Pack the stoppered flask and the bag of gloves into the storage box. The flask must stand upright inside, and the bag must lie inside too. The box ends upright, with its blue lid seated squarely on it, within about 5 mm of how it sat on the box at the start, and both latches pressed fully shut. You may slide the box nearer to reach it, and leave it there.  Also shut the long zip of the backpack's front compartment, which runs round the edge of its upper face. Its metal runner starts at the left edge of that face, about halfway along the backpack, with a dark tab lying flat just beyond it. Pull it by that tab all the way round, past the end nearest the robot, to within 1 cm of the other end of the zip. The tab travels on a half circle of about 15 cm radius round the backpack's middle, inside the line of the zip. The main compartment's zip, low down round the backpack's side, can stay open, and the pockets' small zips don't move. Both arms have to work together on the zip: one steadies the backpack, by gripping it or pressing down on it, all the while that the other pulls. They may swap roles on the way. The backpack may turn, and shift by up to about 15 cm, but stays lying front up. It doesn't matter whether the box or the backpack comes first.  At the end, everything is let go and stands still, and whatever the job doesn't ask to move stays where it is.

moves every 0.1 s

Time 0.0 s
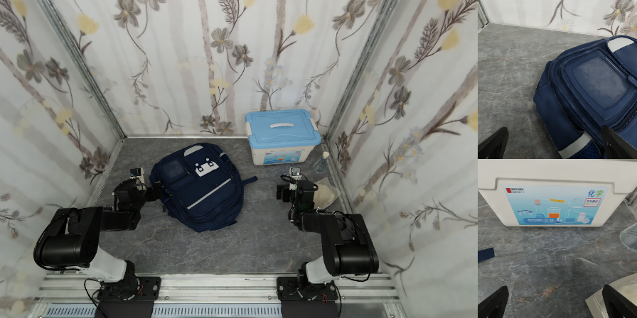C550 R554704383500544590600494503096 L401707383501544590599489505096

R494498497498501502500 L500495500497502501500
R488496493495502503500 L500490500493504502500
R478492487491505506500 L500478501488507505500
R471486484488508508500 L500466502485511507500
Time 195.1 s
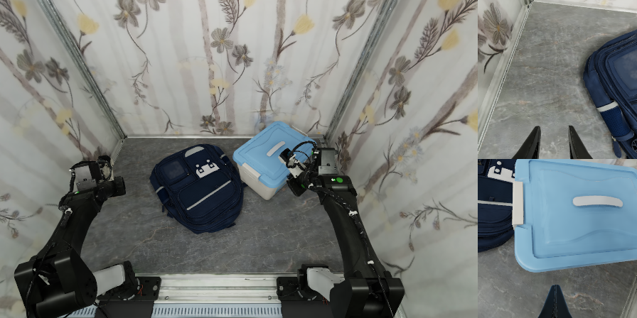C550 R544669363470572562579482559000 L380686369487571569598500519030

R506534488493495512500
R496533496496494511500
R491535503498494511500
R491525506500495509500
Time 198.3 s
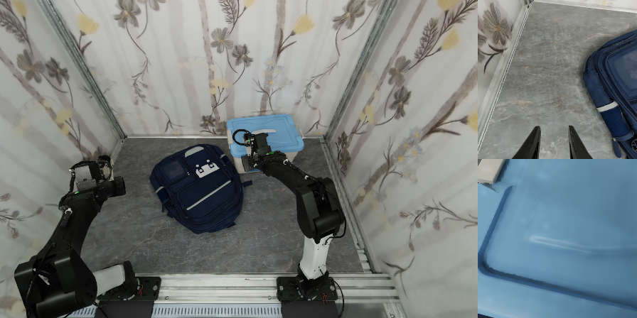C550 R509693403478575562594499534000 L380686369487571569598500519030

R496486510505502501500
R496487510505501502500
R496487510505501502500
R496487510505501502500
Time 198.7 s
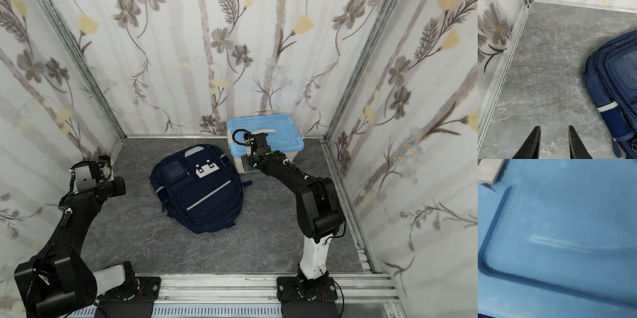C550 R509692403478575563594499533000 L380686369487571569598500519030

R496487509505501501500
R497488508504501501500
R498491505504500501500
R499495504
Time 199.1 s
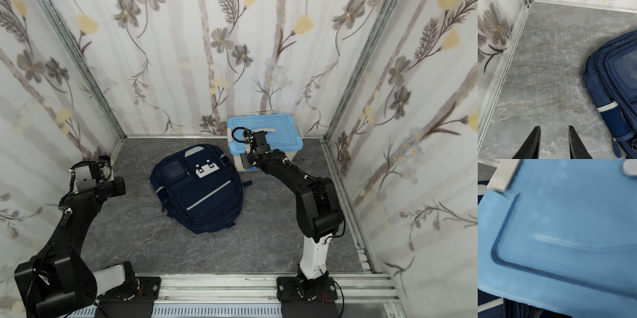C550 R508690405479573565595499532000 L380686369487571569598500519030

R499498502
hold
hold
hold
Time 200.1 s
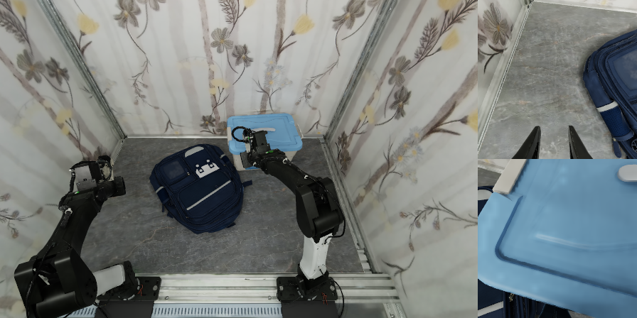C550 R508689406478571567595499532000 L380686369487571569598500519030

R501502498
R501502497
R501502497
R501501497
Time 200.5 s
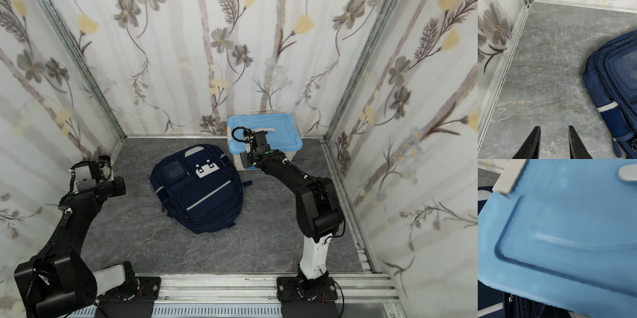C550 R507689406478571567595499532000 L380686369487571569598500519030

R501501497
R501501497
R507498488498500501500
R512495479498501502500
R526479477499502504500
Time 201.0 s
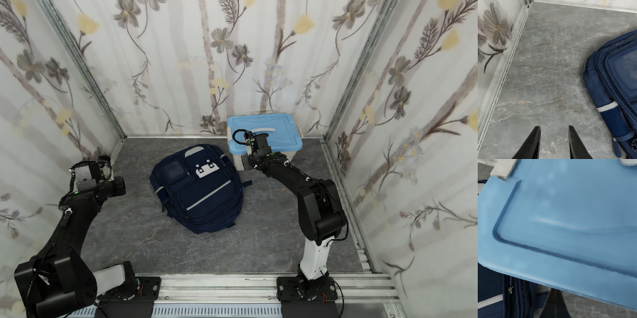C550 R509689403478572566595499532000 L380686369487571569598500519030

R537461482500504507500
R547450491501506509500
R549451493499505509500
R547459500497504510514
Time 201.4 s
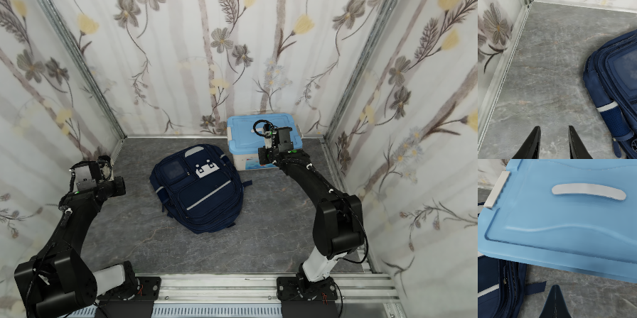C550 R524676401479567571597504525000 L380686369487571569598500519030

R545463508497503512509
R538477515496502511522
R530490521496501511516
R522505526495500510510
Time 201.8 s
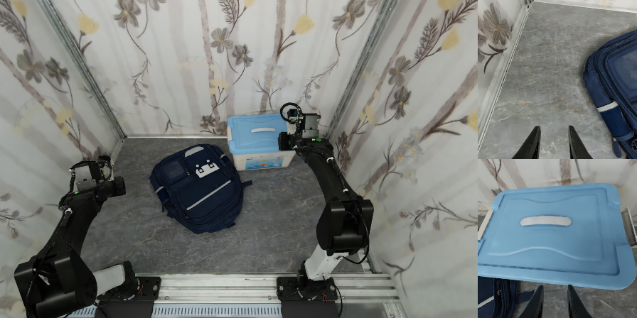C550 R542662408478562575598515516025 L380686369487571569598500519030

R510514518493498508500
R510515519494499508521
R514509524496501509521
R521506532498503510511
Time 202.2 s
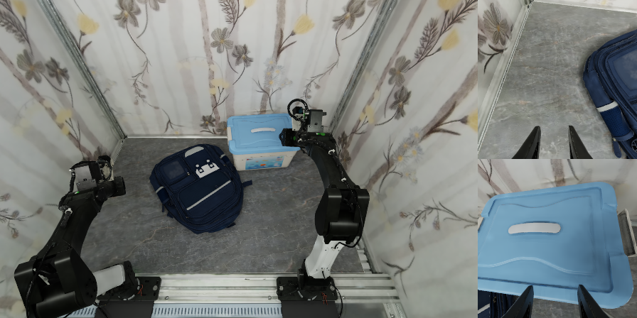C550 R546665414475563573597520516045 L380686369487571569598500519030

R516507525498502509500
R515509525497502509521
R516507528498502510521
R519505534499503510512
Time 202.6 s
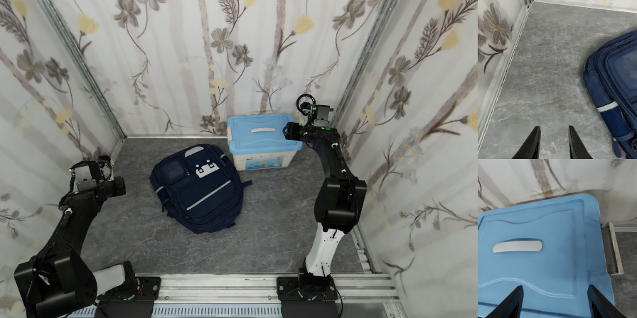C550 R554665424474561575596527512066 L380686369487571569598500519030

R516509525497502509500
R514511520496502509521
R509510517496501508521
R508509517497501508511
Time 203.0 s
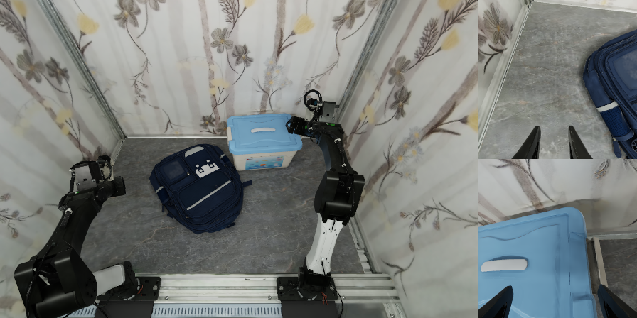C550 R560666432473558577594532509087 L380686369487571569598500519030

R508511514496501507500
R507513511496501507500
R505512509496500506500
R504512508496500506500
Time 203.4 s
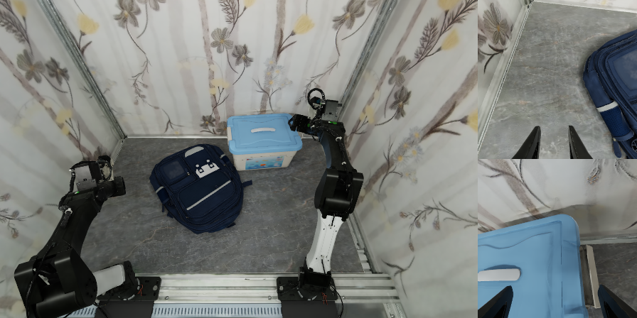C550 R563666435473557577594535507087 L380686369487571569598500519030

R503511509496500506500
R504512508496500506500
R504513508495501505500
R502513505495500505500
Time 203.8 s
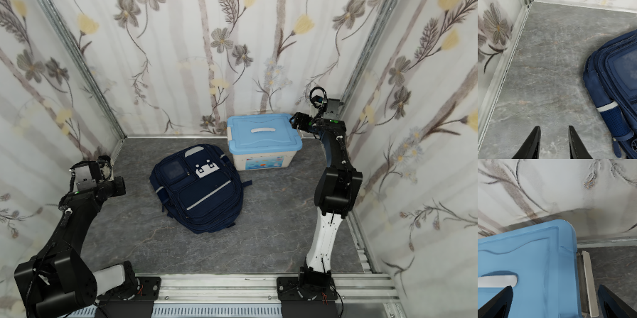C550 R565666437472556578593536507087 L380686369487571569598500519030

R500513503495500504500
R499513501495500504500
R499512501496500504500
R499512501496500504500
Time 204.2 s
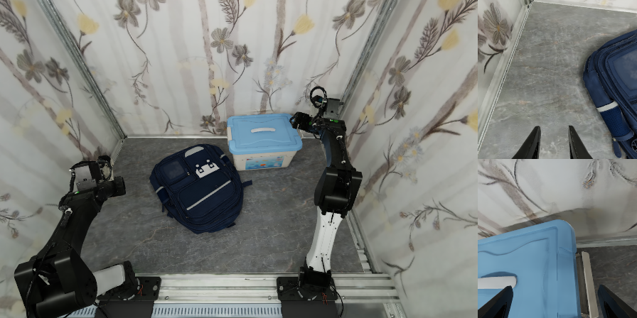C550 R565666438472557577593537506087 L380686369487571569598500519030

R499512501496500503500
R500511501497499503500
R500508501497499502500
R500503500
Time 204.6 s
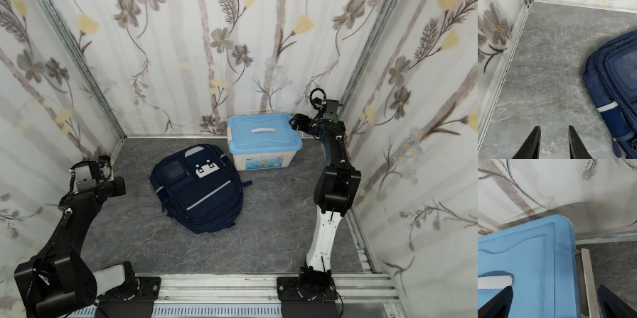C550 R565669438470558575592540505087 L380686369487571569598500519030

hold
R499497499
R499498499
R500497500
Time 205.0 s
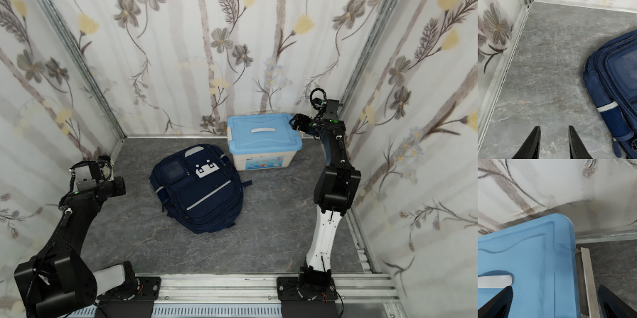C550 R565670438469559575591541505087 L380686369487571569598500519030

R500497500
R500498500
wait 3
R501513501
R503528503
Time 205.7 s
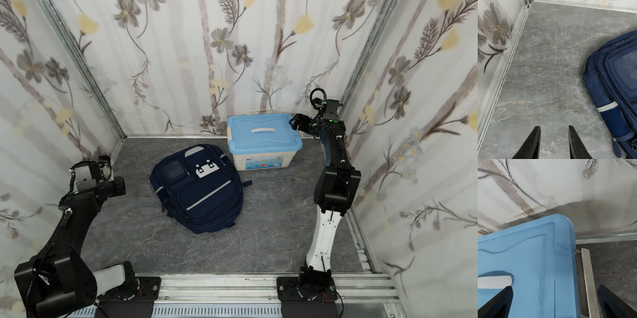C550 R565671438469559575591541505087 L380686369487571569598500519030

R504537503
R504533503
R504523505505500499500
R501513504505500499500
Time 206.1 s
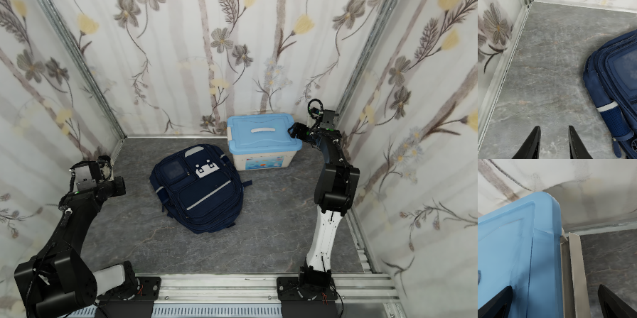C550 R565682438469560574591542505087 L380686369487571569598500519030

R501505504504500499500
R501504500501501498495
R502505498500501498495
R502505498499501498492
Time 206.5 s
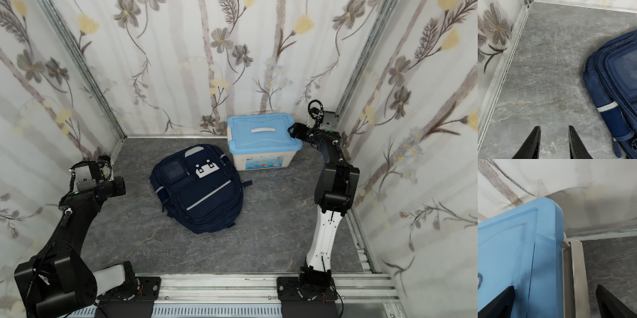C550 R565682440468557576590542507082 L380686369487571569598500519030

R502506497499502498492
R502506497498501498492
R503507496497502498492
R503507497497502498492
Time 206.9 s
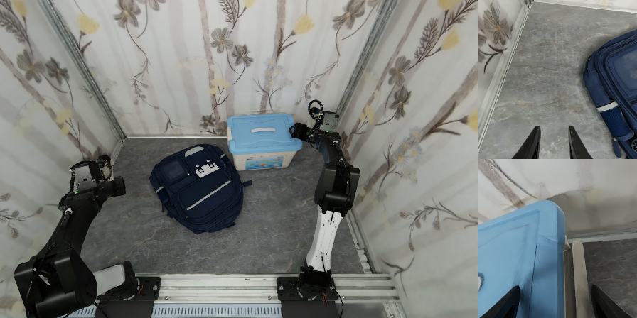C550 R566681440468556577591541507071 L380686369487571569598500519030

R502508497497501499492
R502508497497501499492
R501509497497501500492
R499510497496500500492
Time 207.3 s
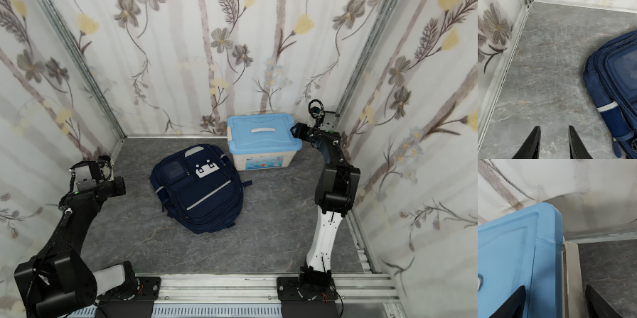C550 R566681440470556577591540507061 L380686369487571569598500519030

R500510497496500501492
R500510497497500501492
R499510498497500501492
R498511498496500501492
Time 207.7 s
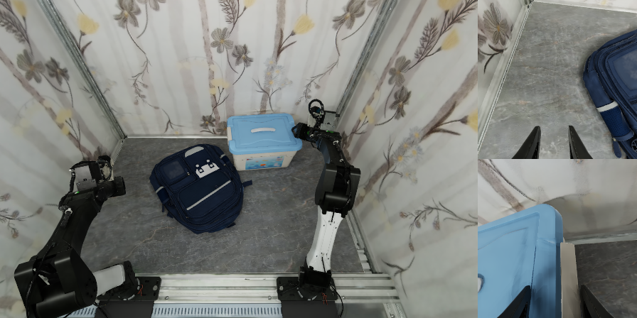C550 R566680440470555578592540507051 L380686369487571569598500519030

R499511498496500501492
R500511498496500501492
R501511498496500501492
R500512498496500500492
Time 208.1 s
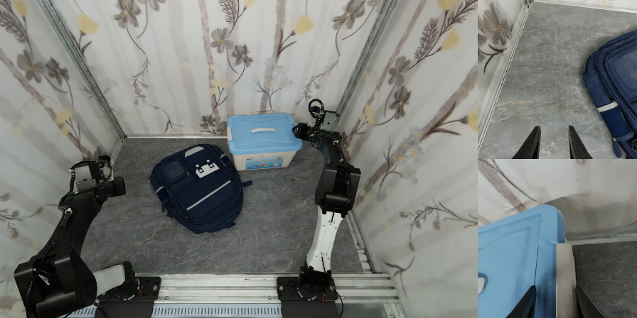C550 R566680440469555578591540508040 L380686369487571569598500519030

R500512498496500500492
R500512498496500500492
R501513498496501500492
R501513498496501500492
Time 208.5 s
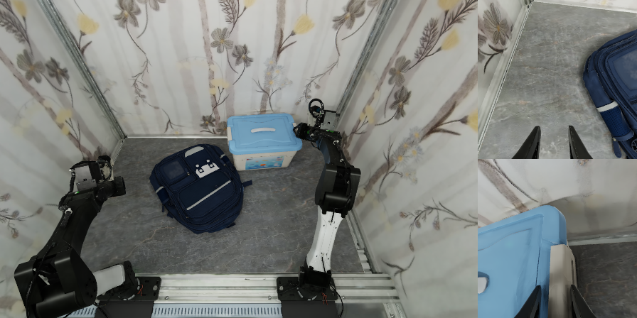C550 R566679440469555578591540508030 L380686369487571569598500519030

R501514498496501500492
R501514498496501500494
R501515498496501500500
R501515497496501500500
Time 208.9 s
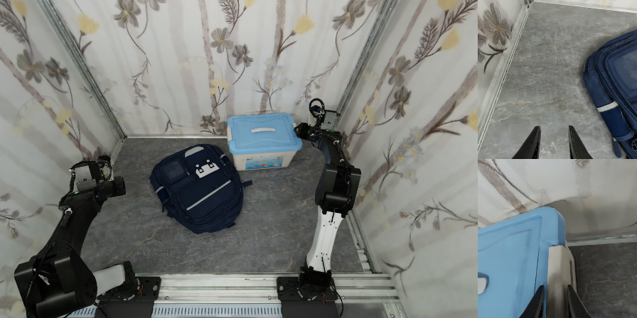C550 R566679440469554578591540508024 L380686369487571569598500519030

R501515497496501500500
R501515497496501500500
R501495497497501500504
R501475497498501500500
R501455498499501500510
R499436501504499500507
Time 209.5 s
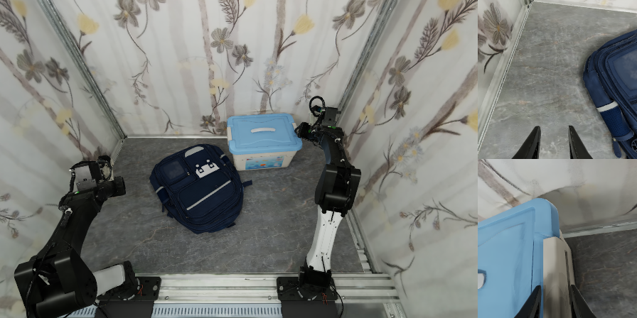C550 R567679437472563572592540501032 L380686369487571569598500519030

R498436505510498500500
R496441507514498500500
R495453508515497500500
R496454510516497500500
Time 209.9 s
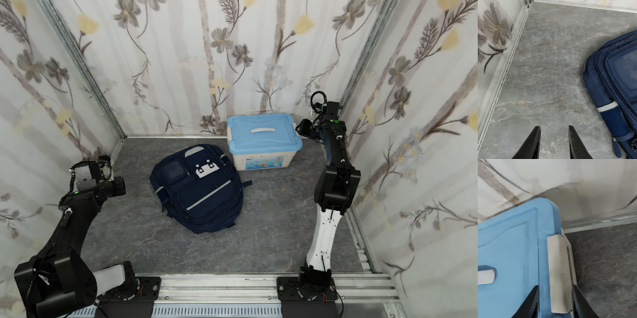C550 R567676436472566569591541498033 L380686369487571569598500519030

R497451513518497500500
R497450514518497500500
R496450514518497500500
R497453513517497499500
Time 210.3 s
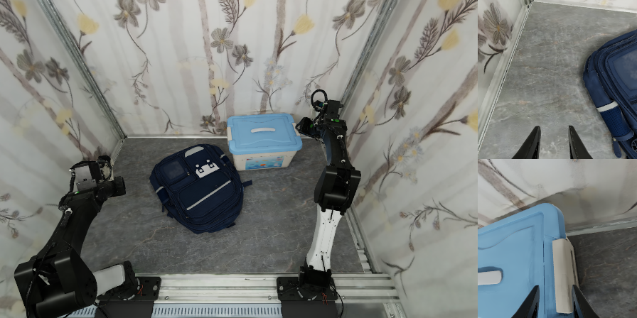C550 R567672437471564571591541501033 L380686369487571569598500519030

R498462511515498499500
R499471507511499499500
R500477505509500499500
R500485503506500499500
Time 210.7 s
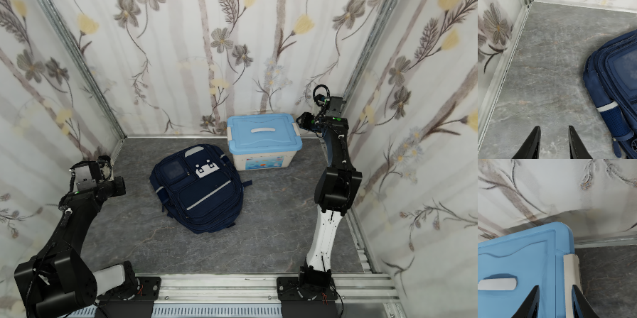C550 R566664439470556577591540506033 L380686369487571569598500519030

R501494502
R501504501
R501509500
R500509500
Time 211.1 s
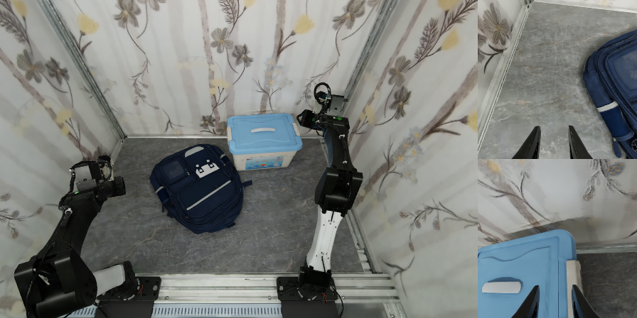C550 R567662439470554579592539508033 L380686369487571569598500519030

R500509500
R501508500
R501508500
R501507500
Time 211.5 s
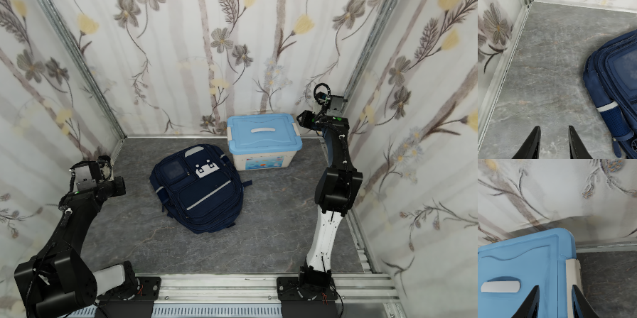C550 R566662439470554579592539508033 L380686369487571569598500519030

R501505500
R501505500
R500504500
R499502488498501498500
R499500477498501495500
R498493464499502492511
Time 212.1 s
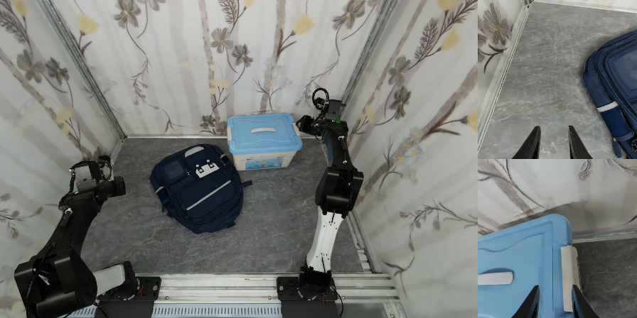C550 R566668436471559575591540504033 L380686369487571569598500519030

R498473459504502489511
R497462458507501487506
R496462460508500486508
R495471460506500486508
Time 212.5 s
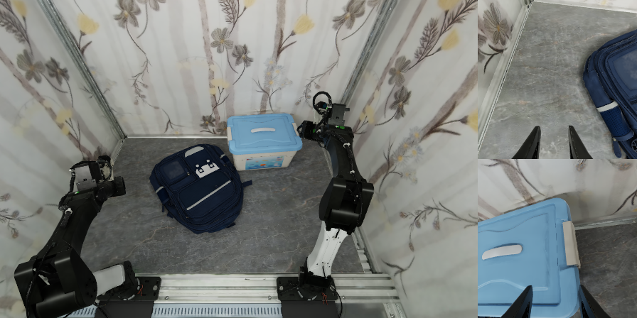C550 R565662420478562576595531502049 L380686369487571569598500519030

R495481462504500486505
R497486472503500489500
R498486477503500490508
R498488479502500491508
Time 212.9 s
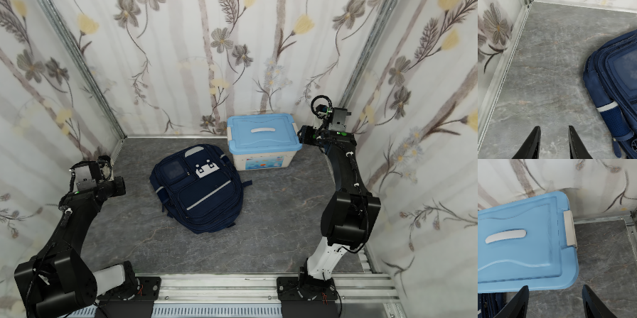C550 R565659410485563576597522501057 L380686369487571569598500519030

R497490478501500492500
R496489480501500493500
R497490483501500494500
R497492485501500494500
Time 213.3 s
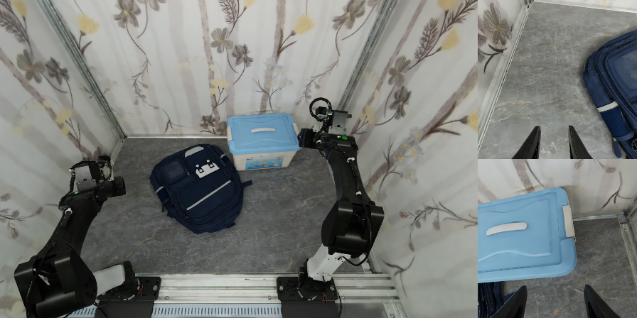C550 R564658405488563576598518501059 L380686369487571569598500519030

R498494487501500495500
R497494487501499495500
R497492488501499495500
R497492488501499495500
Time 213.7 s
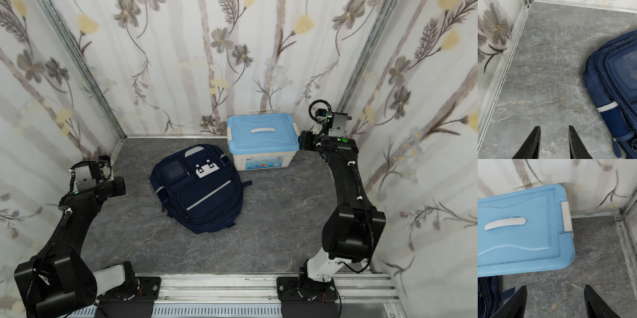C550 R564658402490564576599516500059 L380686369487571569598500519030

R497492490501499496500
R497494493501499497500
R498495495
R497496496
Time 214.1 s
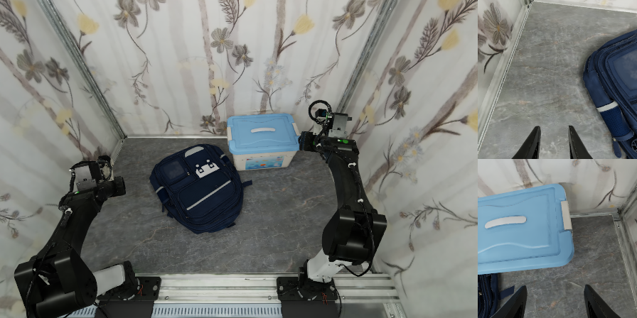C550 R564657401491564576599514500059 L380686369487571569598500519030

R497495496
R497494497
R498494497
R499496498
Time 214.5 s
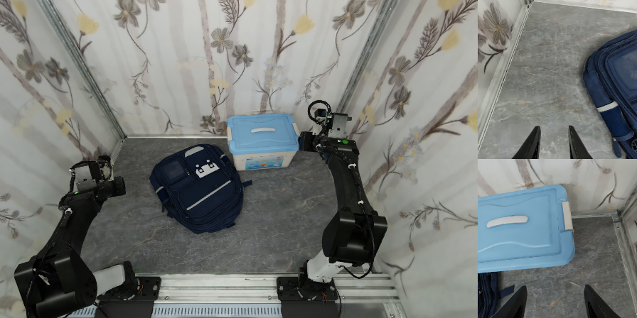C550 R563656400491563577599513501059 L380686369487571569598500519030

hold
hold
hold
hold
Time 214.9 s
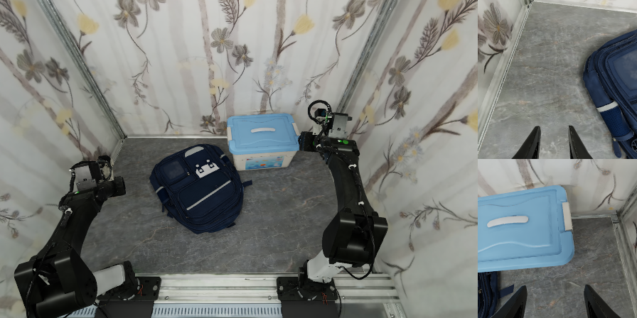C550 R563656400491563577599512501059 L380686369487571569598500519030

hold
hold
hold
hold
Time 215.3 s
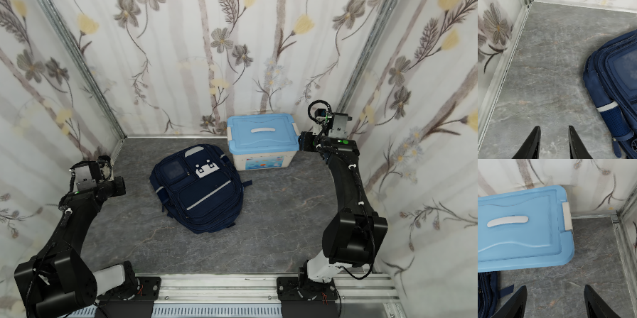C550 R563656400491563577599512501059 L380686369487571569598500519030

hold
hold
hold
hold
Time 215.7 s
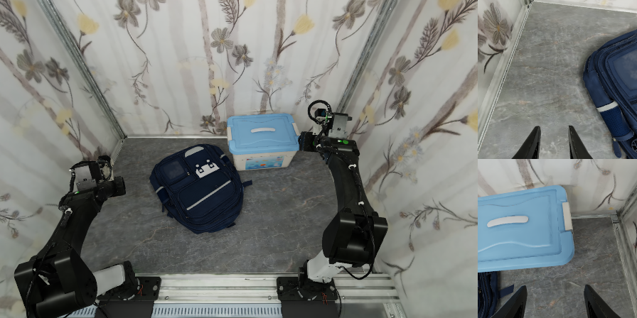C550 R563656400491563577599512501059 L380686369487571569598500519030

hold
hold
hold
hold
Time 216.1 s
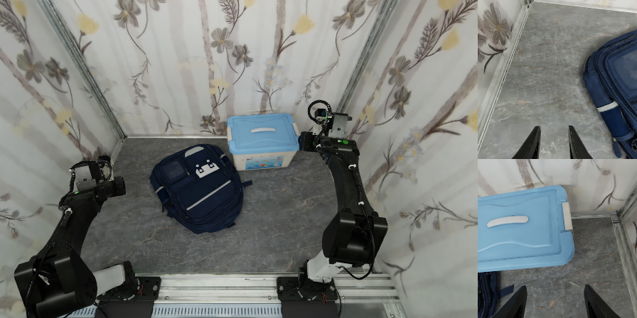C550 R563656400491563577599512501059 L380686369487571569598500519030

done
